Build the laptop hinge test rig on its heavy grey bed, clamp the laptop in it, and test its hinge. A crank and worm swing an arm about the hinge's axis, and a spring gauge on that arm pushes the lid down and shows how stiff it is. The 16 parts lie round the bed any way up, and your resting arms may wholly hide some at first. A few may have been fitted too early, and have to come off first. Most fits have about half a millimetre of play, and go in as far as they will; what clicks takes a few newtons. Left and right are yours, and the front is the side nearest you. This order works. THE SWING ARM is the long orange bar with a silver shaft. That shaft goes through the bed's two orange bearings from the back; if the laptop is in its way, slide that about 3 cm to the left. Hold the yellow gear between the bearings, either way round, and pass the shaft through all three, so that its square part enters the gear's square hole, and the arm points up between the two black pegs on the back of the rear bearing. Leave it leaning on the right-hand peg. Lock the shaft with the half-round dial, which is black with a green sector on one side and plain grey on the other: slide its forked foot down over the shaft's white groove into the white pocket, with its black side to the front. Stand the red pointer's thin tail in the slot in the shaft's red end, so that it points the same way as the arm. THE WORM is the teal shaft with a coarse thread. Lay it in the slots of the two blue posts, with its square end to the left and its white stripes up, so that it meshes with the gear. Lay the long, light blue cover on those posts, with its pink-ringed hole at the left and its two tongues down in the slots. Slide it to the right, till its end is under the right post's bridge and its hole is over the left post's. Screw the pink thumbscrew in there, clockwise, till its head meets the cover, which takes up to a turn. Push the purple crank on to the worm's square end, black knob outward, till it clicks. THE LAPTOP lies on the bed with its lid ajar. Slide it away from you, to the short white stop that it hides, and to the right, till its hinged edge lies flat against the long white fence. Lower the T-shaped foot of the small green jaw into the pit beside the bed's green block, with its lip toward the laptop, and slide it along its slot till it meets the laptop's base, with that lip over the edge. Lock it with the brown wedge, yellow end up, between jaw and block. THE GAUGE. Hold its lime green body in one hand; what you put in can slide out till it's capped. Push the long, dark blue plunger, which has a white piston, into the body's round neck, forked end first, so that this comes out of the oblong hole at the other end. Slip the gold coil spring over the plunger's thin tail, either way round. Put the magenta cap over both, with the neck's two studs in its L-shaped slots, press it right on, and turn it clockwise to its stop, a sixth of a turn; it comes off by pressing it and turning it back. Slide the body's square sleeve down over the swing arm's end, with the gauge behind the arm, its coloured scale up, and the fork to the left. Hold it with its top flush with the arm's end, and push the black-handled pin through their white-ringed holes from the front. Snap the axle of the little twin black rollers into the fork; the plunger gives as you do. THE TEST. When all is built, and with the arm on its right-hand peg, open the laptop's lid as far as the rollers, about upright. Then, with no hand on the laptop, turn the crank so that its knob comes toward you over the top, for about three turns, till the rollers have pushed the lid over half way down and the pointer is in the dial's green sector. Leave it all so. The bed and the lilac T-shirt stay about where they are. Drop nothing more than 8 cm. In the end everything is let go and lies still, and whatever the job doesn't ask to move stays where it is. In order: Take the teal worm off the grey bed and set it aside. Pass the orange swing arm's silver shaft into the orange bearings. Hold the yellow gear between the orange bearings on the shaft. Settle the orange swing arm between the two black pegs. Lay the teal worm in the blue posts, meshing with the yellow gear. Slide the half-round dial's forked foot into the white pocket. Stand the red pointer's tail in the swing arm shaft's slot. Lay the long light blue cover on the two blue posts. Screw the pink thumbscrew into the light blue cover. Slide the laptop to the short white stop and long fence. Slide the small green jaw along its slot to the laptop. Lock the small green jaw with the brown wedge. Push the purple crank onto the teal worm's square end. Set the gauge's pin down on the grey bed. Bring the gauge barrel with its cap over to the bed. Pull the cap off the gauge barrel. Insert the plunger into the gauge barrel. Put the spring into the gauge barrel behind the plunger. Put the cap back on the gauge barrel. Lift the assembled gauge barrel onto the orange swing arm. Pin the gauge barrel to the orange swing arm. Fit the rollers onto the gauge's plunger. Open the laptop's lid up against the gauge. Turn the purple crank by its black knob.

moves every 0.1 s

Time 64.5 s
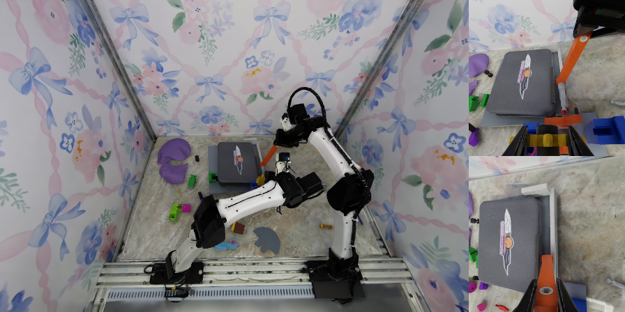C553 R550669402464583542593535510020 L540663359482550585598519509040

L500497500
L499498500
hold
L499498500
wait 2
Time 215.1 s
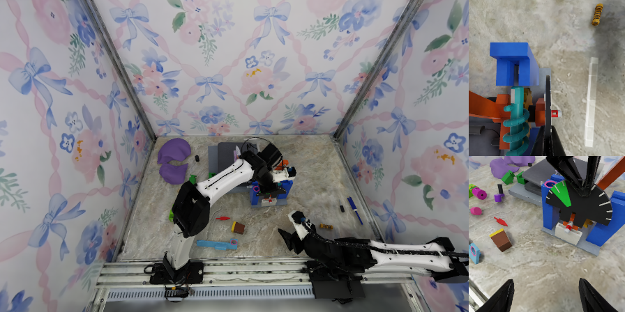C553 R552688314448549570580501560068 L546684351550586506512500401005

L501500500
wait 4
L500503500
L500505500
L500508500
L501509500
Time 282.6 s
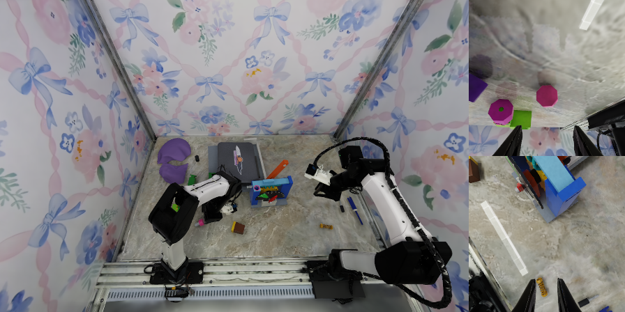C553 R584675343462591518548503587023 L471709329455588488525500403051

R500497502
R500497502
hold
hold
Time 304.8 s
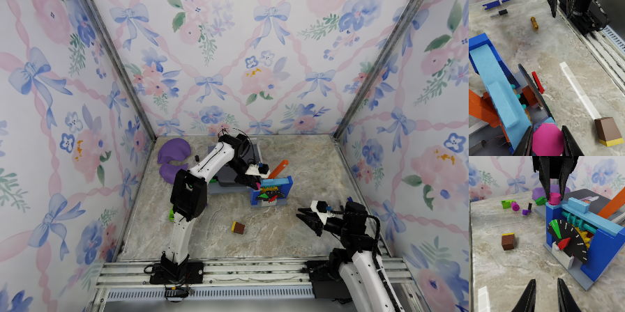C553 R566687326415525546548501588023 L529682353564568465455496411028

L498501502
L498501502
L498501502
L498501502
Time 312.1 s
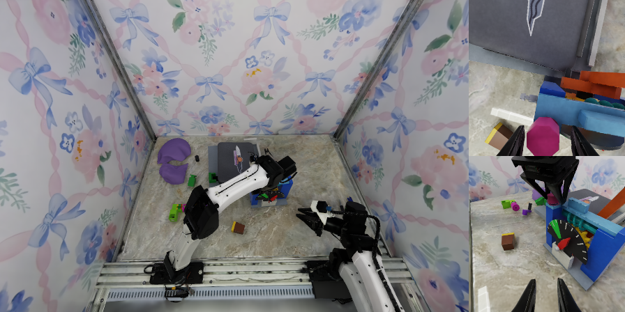C553 R566687326415525546548501588023 L527683354487591540595500531046

hold
L498498500500501500468
L496497502500501500468
L496497502500501500483
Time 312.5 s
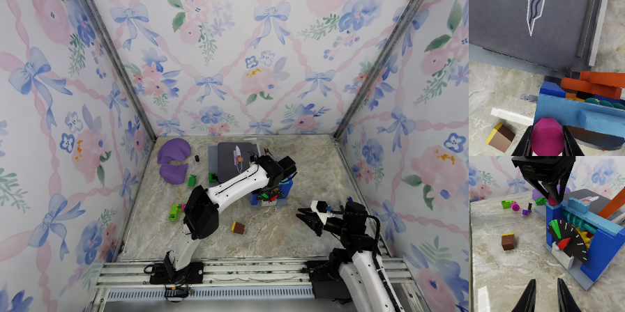C553 R566687326415525546548501588023 L527683354487591540595500531028

L497497501500501500487
L498497500500502500487
L498497500500501500487
L498497500
L498497500
L498497500
L498497500
L498497500
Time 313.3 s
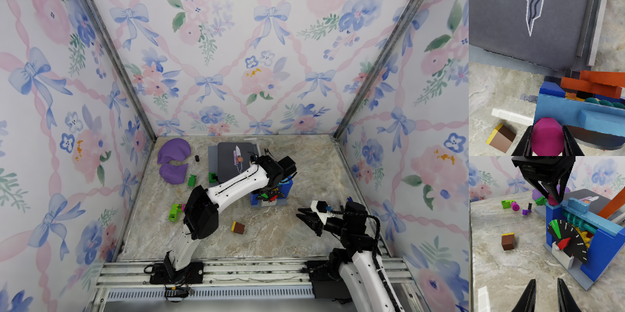C553 R566687326415525546548501588023 L527683354487591540595500530028

L498498499
L498498499
L498498500
L499498500
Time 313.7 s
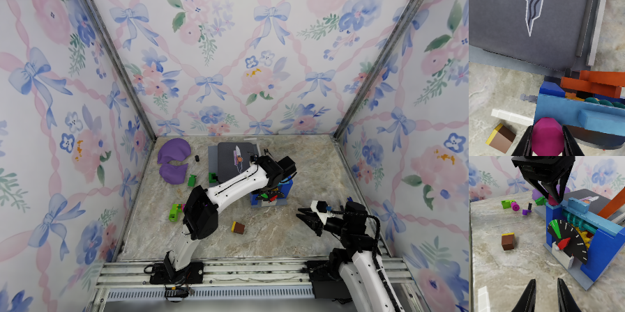C553 R566687326415525546548501588023 L527683354488591540596500530028

L499498500
L499498500
L499498500
L499498500
L499498500
L499498499
L499498500
L499498500
L499498500
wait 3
L499499500500504500490
L499500500500508500490
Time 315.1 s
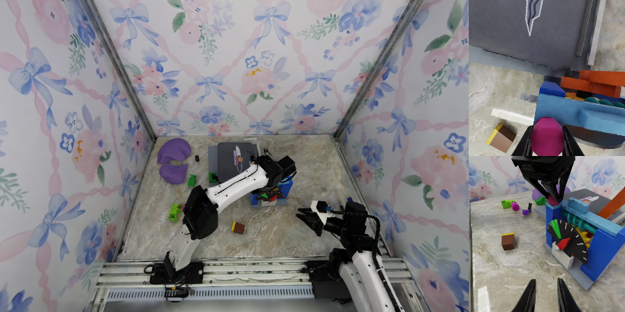C553 R566687326415525546548501588023 L527683354488591540596500528028

L499500500500515500490
L500500500500521500490
L500500500501527500490
L500500500501532501490
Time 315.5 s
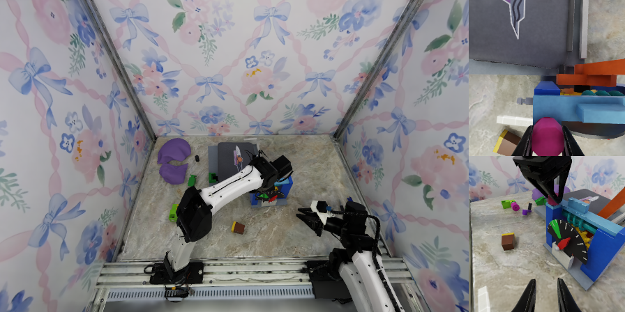C553 R566687326415525546548501588023 L527683354497591541599499510028

L501500500501534501490
L501500500501536502490
L501500500501537502490
L501499500502538502490
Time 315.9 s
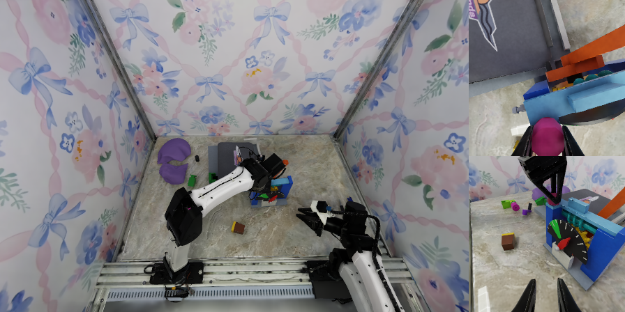C553 R566687326415525546548501588023 L527683354510591539598498478028

L501499500502538502490
L501500499503538501490
L501500499503537501490
L501499499503537501490
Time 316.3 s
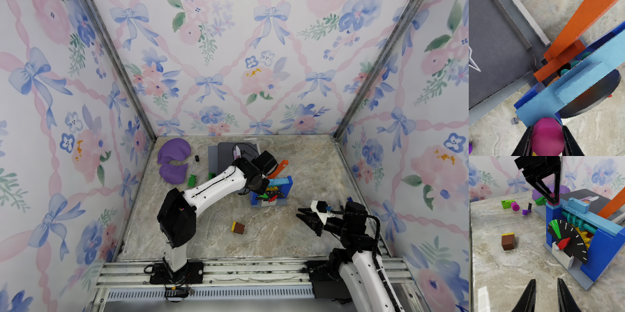C553 R566687326415525546548501588023 L528683354523592533584498446028

L501499499503538501490
L500499499503538500490
L500499499503538500490
L500499499503538500490
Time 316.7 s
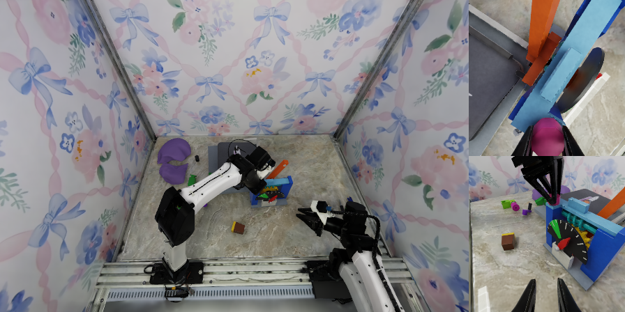C553 R566687326415525546548501588023 L528683354533592523561498421028

L500499499503538500490
L501499499503538500490
L501499499502538500490
L501499498502538500490
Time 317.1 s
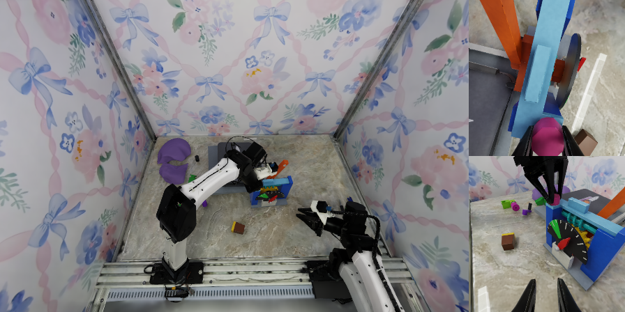C553 R566687326415525546548501588023 L528684354539591511531499405028

L500499498502538499490
L500499498502538499490
L500499499502539499490
L500499499502539499490
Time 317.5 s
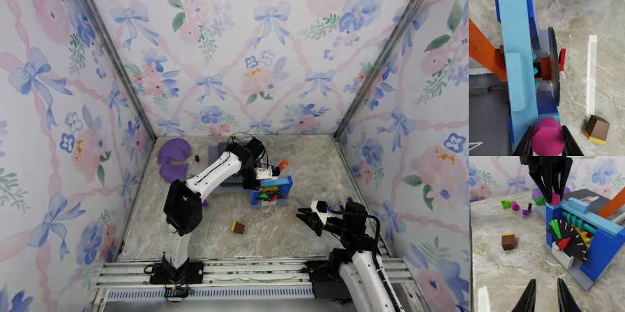C553 R566687326415525546548501588023 L528684353539592498499499400027

L499499499502537498490
L500500500500500500490
L500500500500500500490
hold
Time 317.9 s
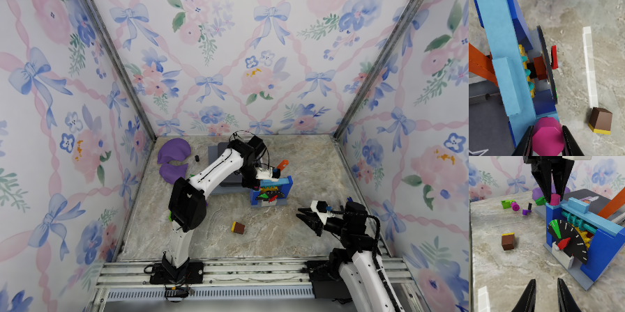C553 R566687326415525546548501588023 L528684353537593494489498401028

hold
L500500501500502500490
L500500500500505500490
L500500500500508500490
L500500500500511500490
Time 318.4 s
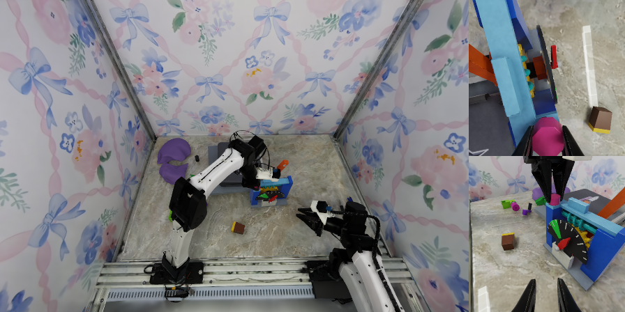C553 R566687326415525546548501588023 L528684353536593493488498401028

L500500500500513499490
L500500500500500500490
L500500500500500500490
hold
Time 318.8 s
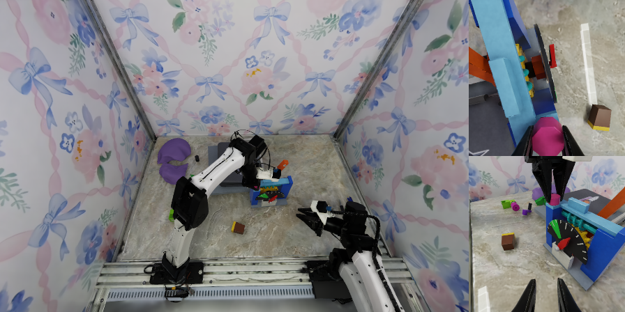C553 R566687326415525546548501588023 L528683353535593492486497401028

hold
L500500500500500500520
L500500500500500500520
L501500500500500499515
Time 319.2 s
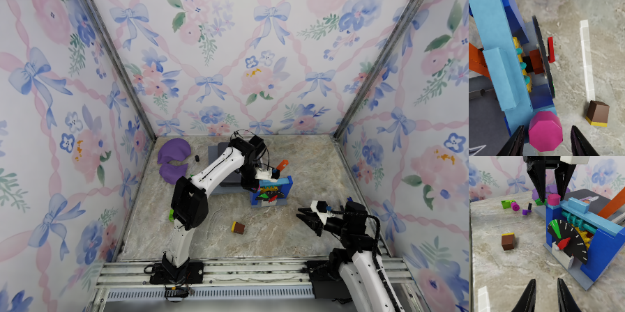C553 R566687326415525546548501588023 L526684353532594491487495401046

L506499501501501497500
L508498501501501496500
L508498501501501496500
L507499501501501497500
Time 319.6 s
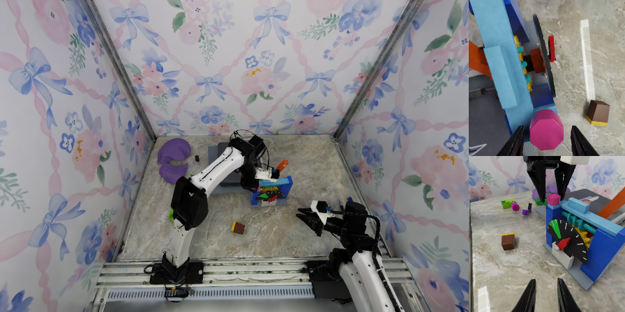C553 R566687326415525546548501588023 L526684353533594492487496401046

L506499500500501497500
L505499499
L503499499
L502500499
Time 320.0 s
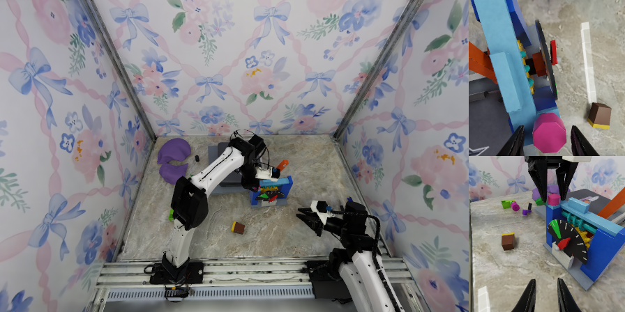C553 R566687326415525546548501588023 L527684354535594492487496401046

hold
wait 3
L499498499
L499494499
L499491499
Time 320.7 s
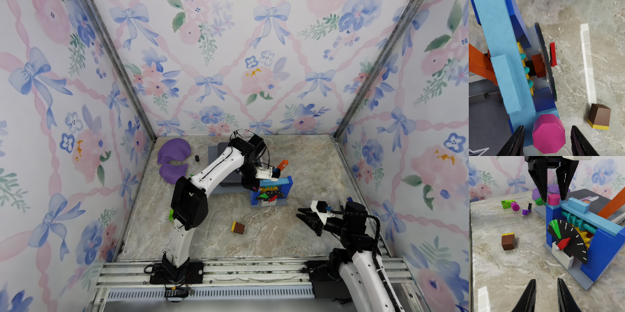C553 R566687326415525546548501588023 L527683354536593492487497401046

L499488500
L498488497501499502500
L496490495501498504500
L492492493502495505500
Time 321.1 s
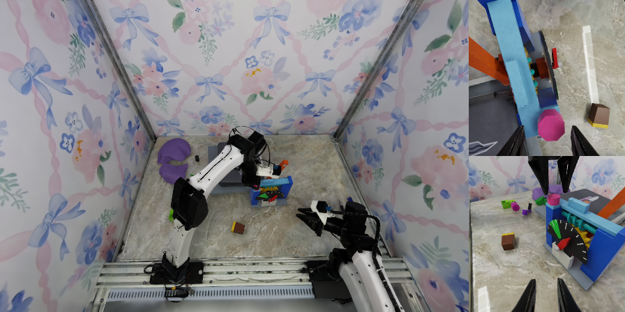C553 R566687326415525546548501588023 L528679354537593494487499401046

L488490493505493507500
L483489492509490508500
L479490492511487509500
L470489490518478509500
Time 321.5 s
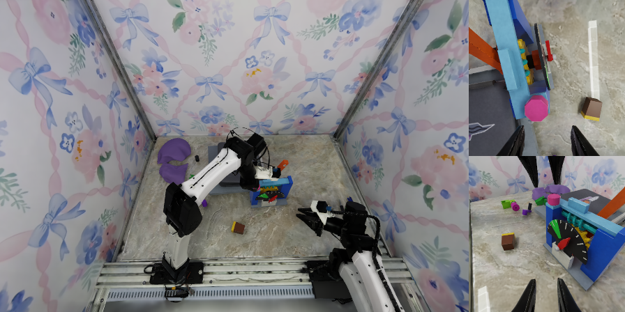C553 R566687326415525546548501588023 L524674349532595502493505400046

L465486491526470509500
L465489494529462500500
L471491504532457490500
L479508524527454478460
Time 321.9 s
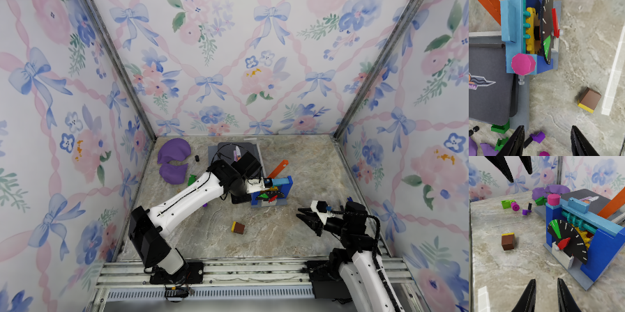C553 R566687326415525546548501588023 L512673339526591531520527406037

L488520540523453469460
L501533555517456461472
L510537562514459456495
L514536565513465454500
